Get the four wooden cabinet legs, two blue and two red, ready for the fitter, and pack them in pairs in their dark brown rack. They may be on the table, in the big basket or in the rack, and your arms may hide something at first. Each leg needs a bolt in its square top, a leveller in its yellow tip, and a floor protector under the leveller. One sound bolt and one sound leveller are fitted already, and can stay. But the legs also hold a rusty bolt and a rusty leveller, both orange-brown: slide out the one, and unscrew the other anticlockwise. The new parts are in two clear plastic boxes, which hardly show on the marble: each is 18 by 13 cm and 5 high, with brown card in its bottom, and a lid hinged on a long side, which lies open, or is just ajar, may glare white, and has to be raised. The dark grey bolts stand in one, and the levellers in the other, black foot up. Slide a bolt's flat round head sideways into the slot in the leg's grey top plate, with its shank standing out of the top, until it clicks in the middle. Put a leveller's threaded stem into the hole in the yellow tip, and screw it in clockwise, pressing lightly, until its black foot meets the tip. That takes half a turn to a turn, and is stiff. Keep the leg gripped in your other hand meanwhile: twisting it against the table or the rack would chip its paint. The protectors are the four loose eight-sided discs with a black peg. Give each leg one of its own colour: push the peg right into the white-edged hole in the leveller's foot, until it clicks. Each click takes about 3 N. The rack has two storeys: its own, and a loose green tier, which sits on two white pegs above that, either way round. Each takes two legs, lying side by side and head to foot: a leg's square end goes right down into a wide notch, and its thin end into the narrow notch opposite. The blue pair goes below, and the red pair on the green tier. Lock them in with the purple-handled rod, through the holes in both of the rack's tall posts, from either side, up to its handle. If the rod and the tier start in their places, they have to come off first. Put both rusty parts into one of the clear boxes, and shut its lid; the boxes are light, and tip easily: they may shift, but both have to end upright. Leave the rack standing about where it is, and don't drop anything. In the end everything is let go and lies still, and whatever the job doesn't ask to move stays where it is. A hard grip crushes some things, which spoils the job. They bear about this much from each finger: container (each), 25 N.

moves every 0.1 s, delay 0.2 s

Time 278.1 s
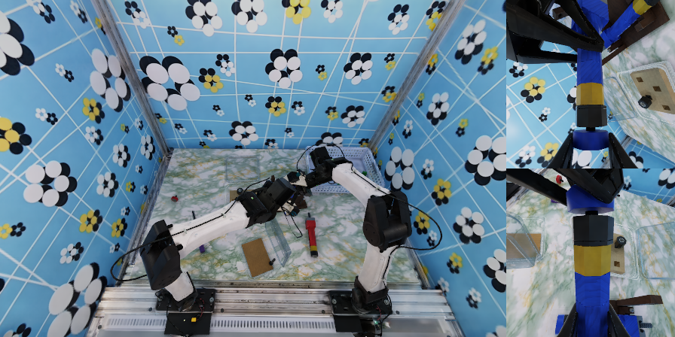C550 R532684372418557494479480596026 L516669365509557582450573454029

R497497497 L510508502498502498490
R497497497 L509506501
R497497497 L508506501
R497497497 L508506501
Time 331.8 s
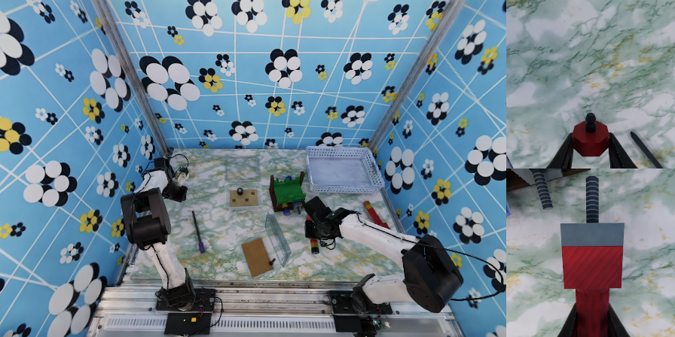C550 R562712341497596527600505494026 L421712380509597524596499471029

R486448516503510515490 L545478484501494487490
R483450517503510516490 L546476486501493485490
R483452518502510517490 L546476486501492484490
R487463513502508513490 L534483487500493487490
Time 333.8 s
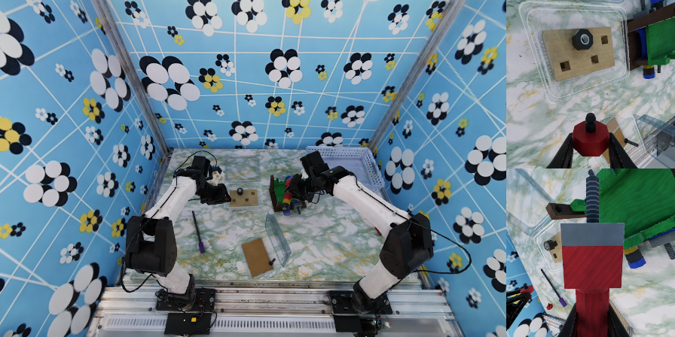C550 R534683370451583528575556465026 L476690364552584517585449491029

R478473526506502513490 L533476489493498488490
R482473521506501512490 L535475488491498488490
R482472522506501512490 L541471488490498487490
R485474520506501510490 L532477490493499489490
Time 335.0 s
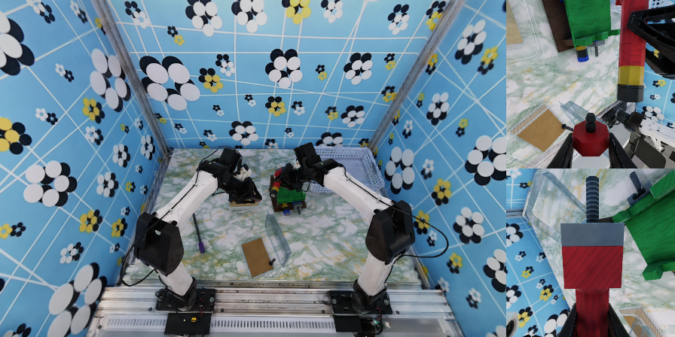C550 R525679381440574531565568465026 L507675356569572500572431497029

R500496499 L517492493498505499490
R501498498 L513493494498504499490
R501499498 L509495496498502499490
R501498498 L508496496498502499490
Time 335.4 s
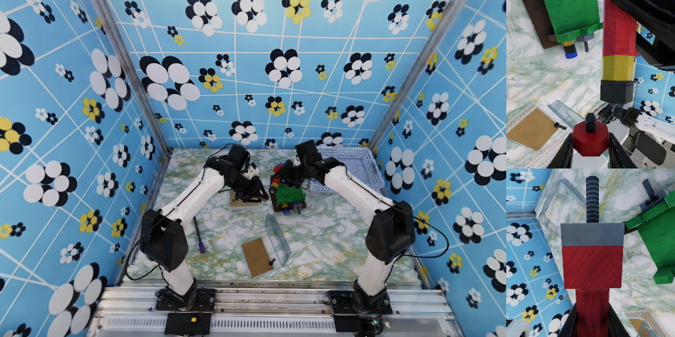C550 R524677382439572533563570466026 L512672354569572495572431493029

R501499498 L509495496498502499490
R501499498 L511494497499503499490
R501499498 L512494497499503499490
R501499498 L510495497499503499490
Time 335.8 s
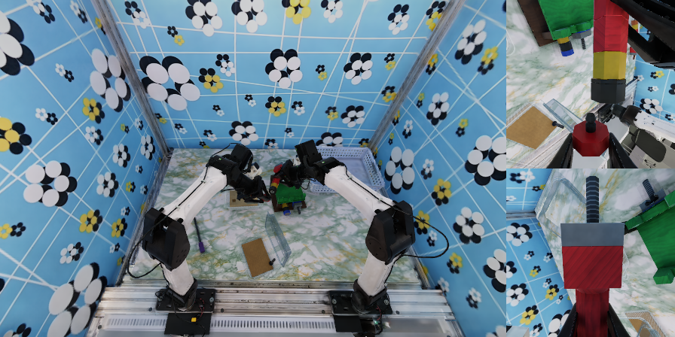C550 R524677382439572533563570466026 L514671354569572493572431492029

R501499498 L507497497
L504498498
R501502499 L503498498
R501503499 L503498499
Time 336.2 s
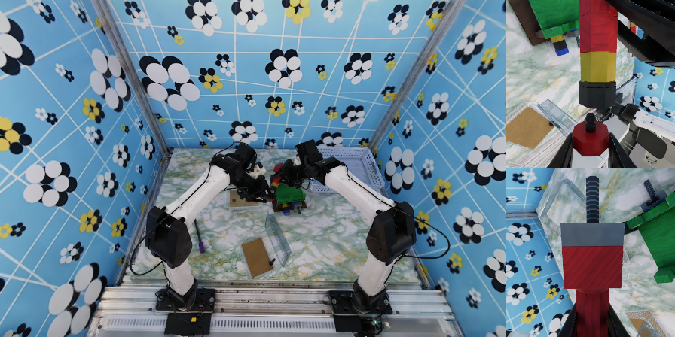C550 R524676382438571534563570467026 L516671353569572492572431491029

R500503499 L503498499
R500503499 L503498499
R500502499 L503498499
R500502500 L502499499
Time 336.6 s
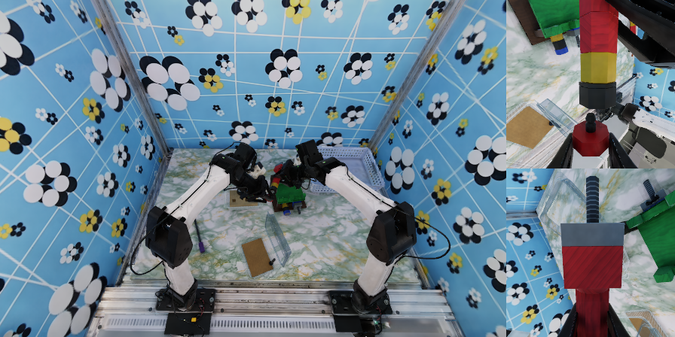C550 R525676382438571533563570467026 L516670353569572491571431491029

L501499500
hold
hold
L500500501
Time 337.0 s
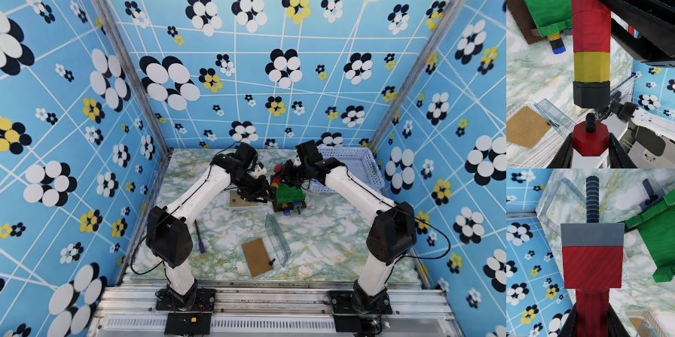C550 R525676381438571533563570467026 L517670353569571491571430491029

L500500503
L501500505
L502500506
L502501506499500500490
L501501505
L500500503
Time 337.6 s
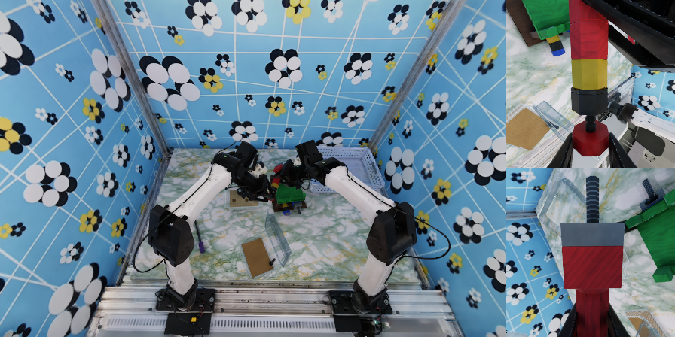C550 R525676381438571533563570467026 L518670354569571491571430491029

hold
hold
hold
hold
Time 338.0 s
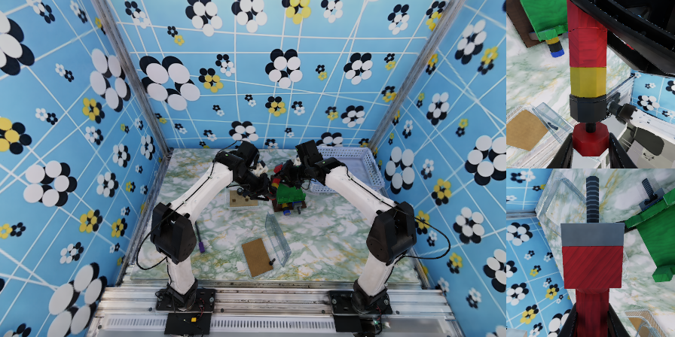C550 R525676381439572533563570467026 L518670355569571490571430492029

hold
L499500501
L499500501
L499500501
L499501501500499500490
hold
L499501501
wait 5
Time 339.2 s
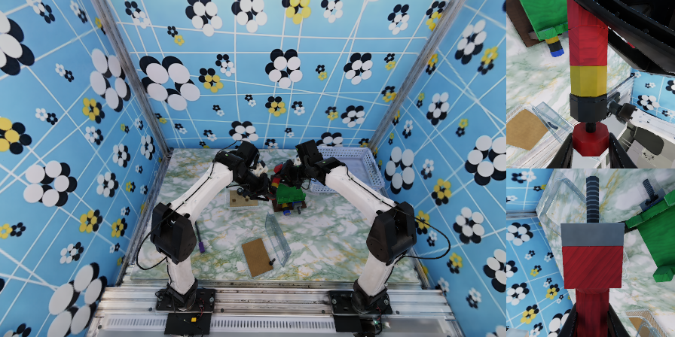C550 R525676381438571533563570467026 L518670355569571490571430492029

L498501500
L498501500
hold
hold
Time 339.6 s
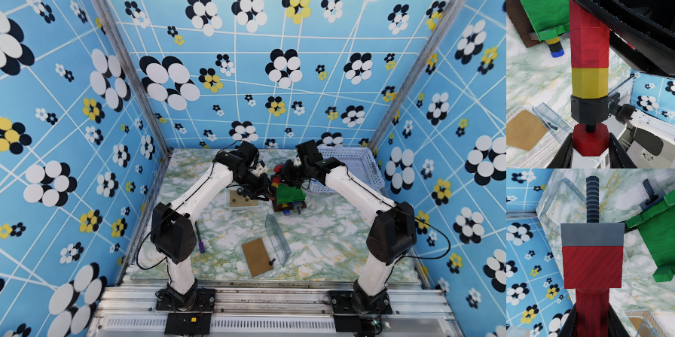C550 R525676381438571533563570467026 L518670355569571490571430492029

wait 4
L500499501
L500499503
L500499505
L501499507501500500490
L503500509
L504500511
L504502511
L504503512
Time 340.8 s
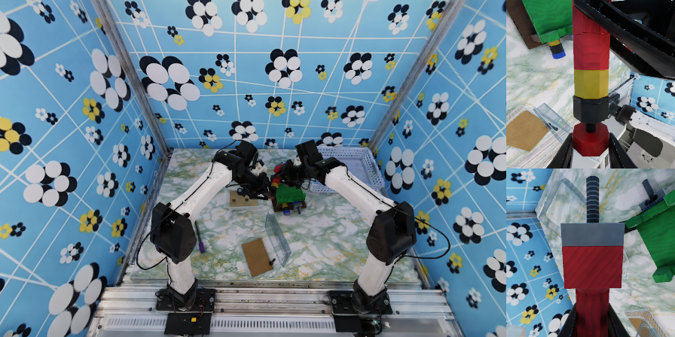C550 R525676382439572533563570467026 L518670356570571491571430493029

L504502512
L504502512
L504502513
L504502515
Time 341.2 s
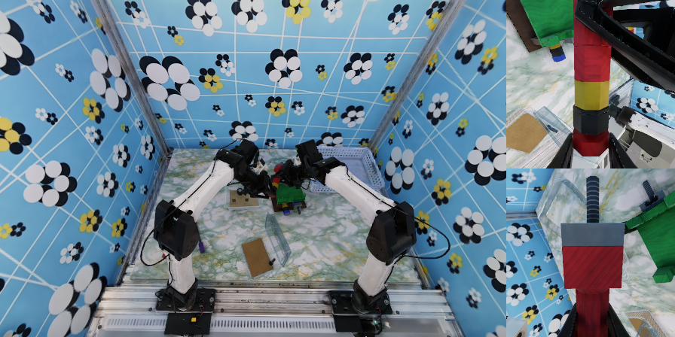C550 R525676382439572534563570467026 L519671358569571490571430494029

R499500498 L504502515
R499500498 L503502515503501499490
R499501497 L503502514504500499490
R498500497 L502502514504500500490
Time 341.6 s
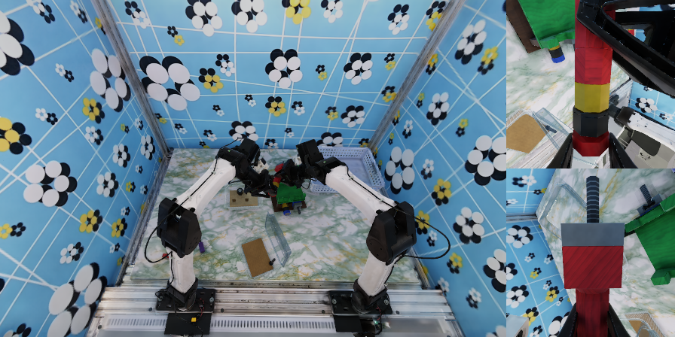C550 R526676383439572535563570466026 L520671359569571489571430494029

R498500497 L502502514504500500490
R499501497 L502502514504500500490
R499501497 L502502514504500500490
R499501497 L502502514504500500490
R499501497 L502502512504500500490
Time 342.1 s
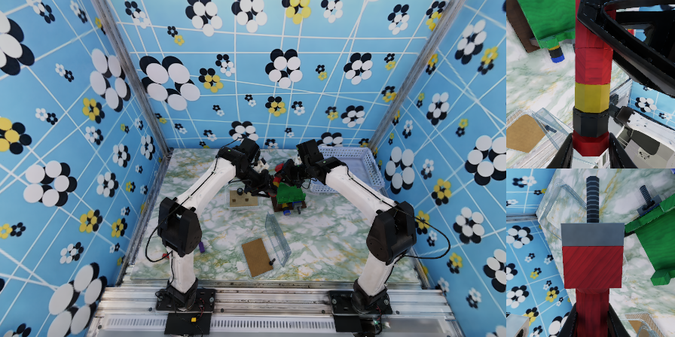C550 R526676383439572535563570466026 L520671359569571488571430494029

R499501496 L501502509503500500490
R498502495 L500502508503499500490
R498502495 L500502508
R497502495 L500501507
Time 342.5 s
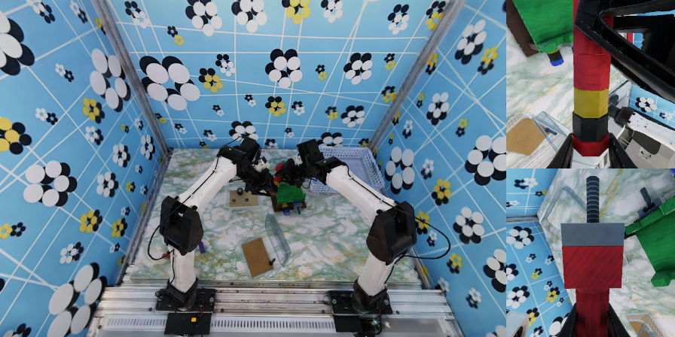C550 R526676383440571536563570467026 L520671360570571488570429493029

R497501495 L500501507
R498502495 L500501505
R498502495 L500501504
R498501495 L499500503501499500490
R498501495 L499500501
R498502495 L499500501501500500517
R498502495 L499500501501500500517
R498502495 L499500501501500500515
R503499503 L500500492
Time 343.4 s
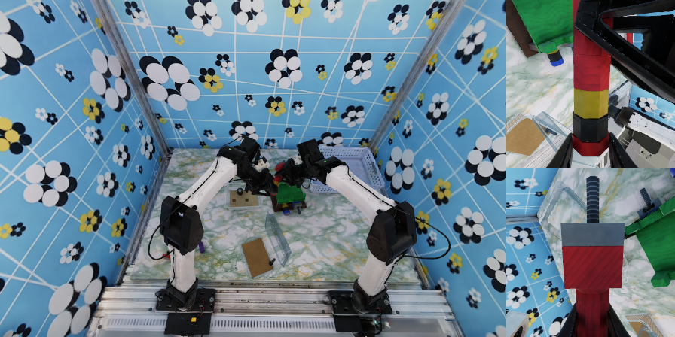C550 R525677381438572532563570466026 L520671363570571492571430491045

R508496512504504499490 L502500485495502501500
R508495513504504499490 L502500484495502501500
R507495512504504499490 L498497484495502501500
R506495511504504499490 L496495483496502500500
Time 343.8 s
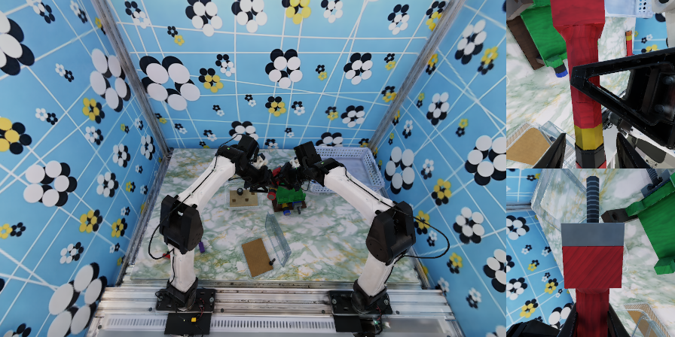C550 R523678379437572528564569466026 L519671365570571494571430491045

R504495509504503499490 L489488480497502500500
R501495506503502500490 L484482477
R500495504 L479476472
R499495502 L476472470
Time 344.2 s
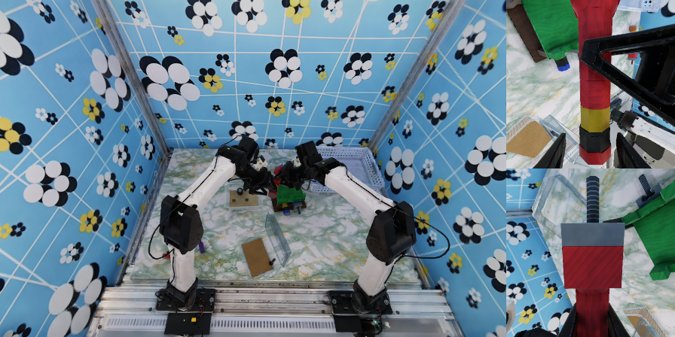C550 R525678381439573532564569466026 L518671362568573490572431492045

R500496501501499498490 L478475475
R500496501502498496490 L483482480498501498500
R503497500503495490490 L490490484497501498500
R505503498503493484490 L494495488496501499500
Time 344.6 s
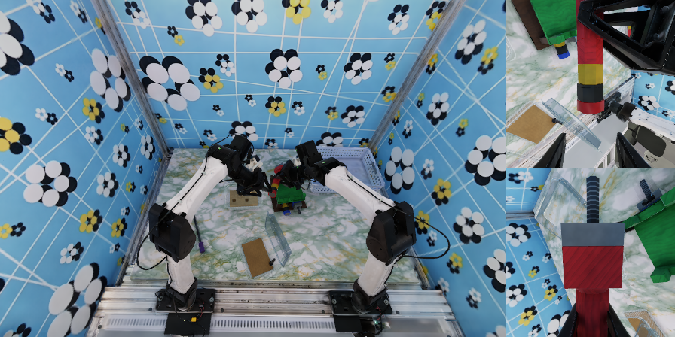C550 R525676382440572534564569467026 L512664356569572492572431491045

R508509496502491479490 L496495490497500498500
R511517495500489475490 L497494491
R511524491498488473490 L497494492
R512526490497487472490 L497494492
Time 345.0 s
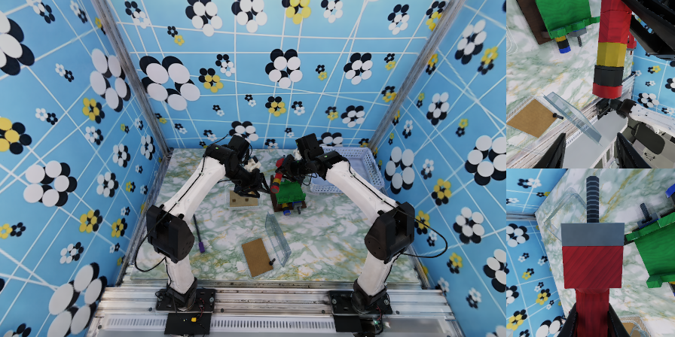C550 R527671385448576538574563477026 L511664355568573490572431492045

R513528489497486472490 L498494494
R514527490497485471490 L499494496
R514530491497485472490 L500497497
R514532492496485472490
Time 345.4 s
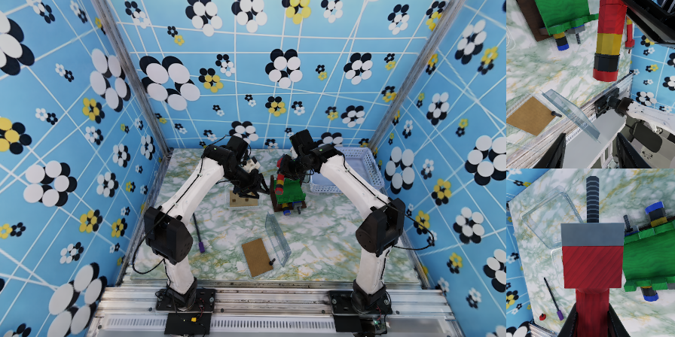C550 R530673385462586535589545488026 L511663353570571490571430492045

R514537493495485472490
R514539494495484473490
R512541494494486475490
R510539494494488479490
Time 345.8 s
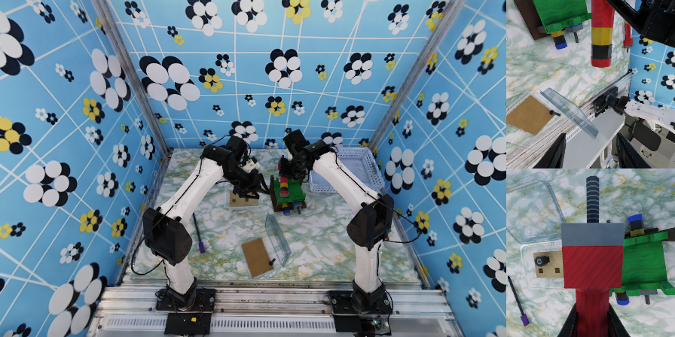C550 R533679386477592532597524501026 L511663353570571489570429492045

R507532494495490483490
R505528494495492486490
R504524494496494489490
R504524494495495490490
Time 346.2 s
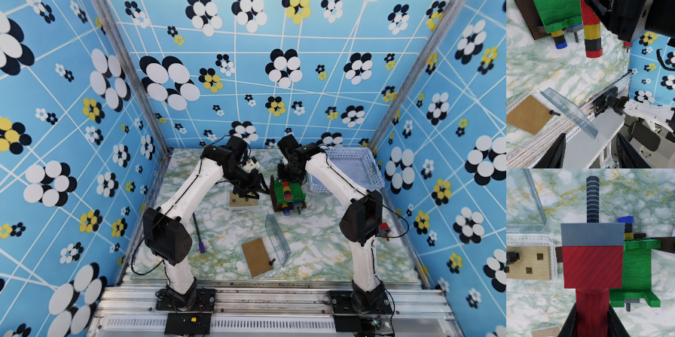C550 R535687387488595529599510510026 L511663353570571489570429493045

R503524493495496491490
R502525493495496492490
R501526493495497492490
R501528493494497492490
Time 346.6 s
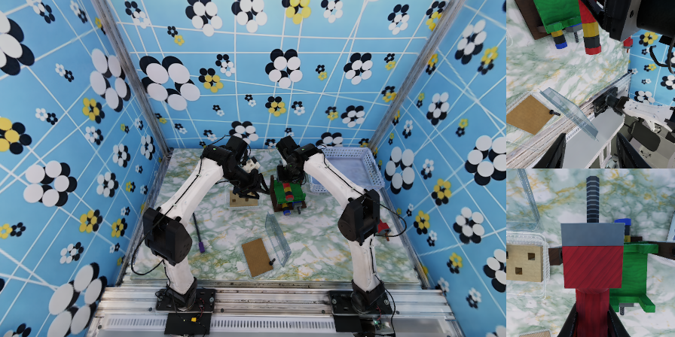C550 R535688388490595530599506513026 L511663353570571489571429493045

R502528492493498492490
R502527491493498493490
R502522490494498493490
R502518490494499494490
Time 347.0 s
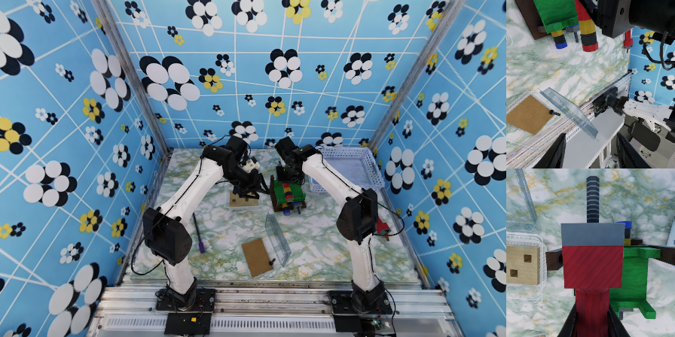C550 R535691389492595529599504515026 L511663353570571489571429493045

R502518489494499494490
R502518489494499494490
R502517489494499495490
R503513491495499496490
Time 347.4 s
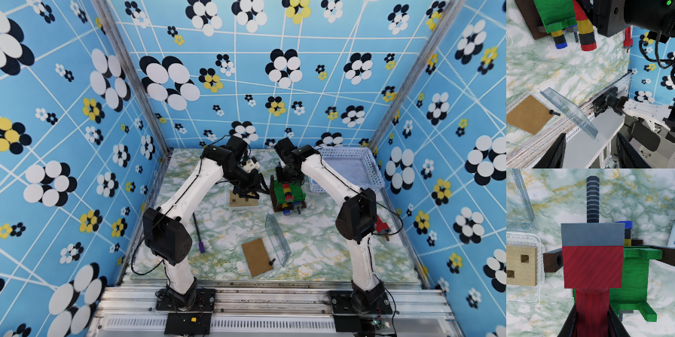C550 R535692389493596529599502516026 L511663353570571489571429493045

R504508494497500497490
R504503497
R502500499
hold
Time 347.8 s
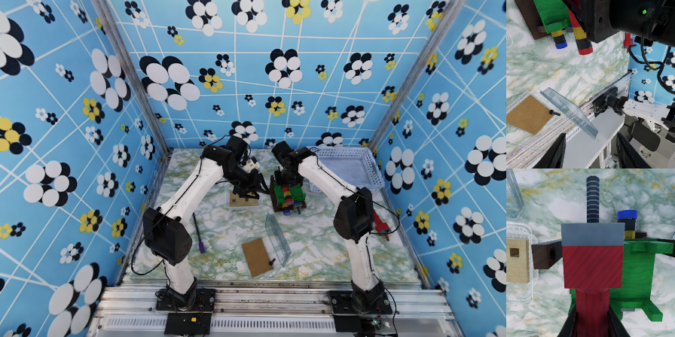C550 R535696386497597525599499516026 L511663353570571489571429493045

R500498500
R500498501
hold
R500498501
R500498501
R500498501
R500497501
R499497501
R499497501
R499497501
R499498501
R499497501
R500498501
R500498500
R500498500
R500498500
R500498500
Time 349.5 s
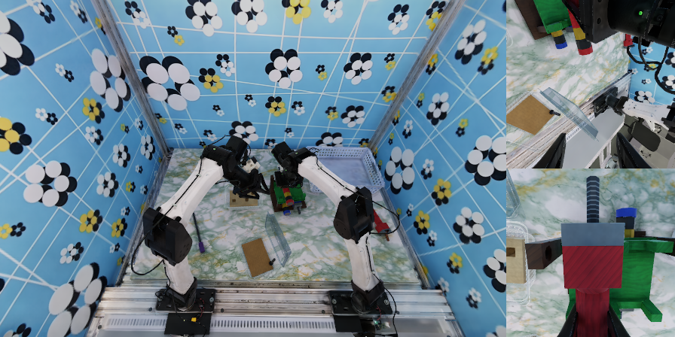C550 R536696386497597525599499516026 L511663353570571489571429493045

R500498499
R501500500
R501501500
R501504501
R501506502501499501490
R501507502
R501507502
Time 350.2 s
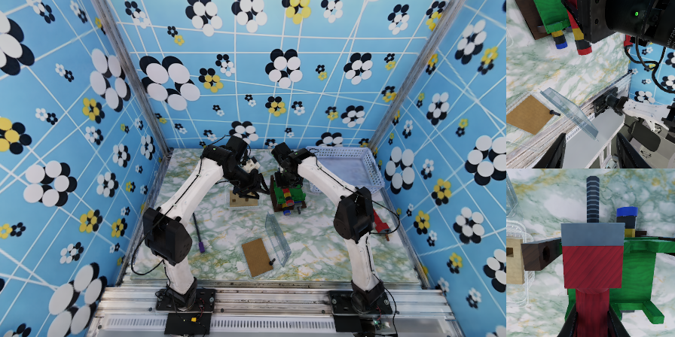C550 R536698386497597524599499516026 L511663353570571489571430493045

R499504503
R498502503
R498504503
R499505502
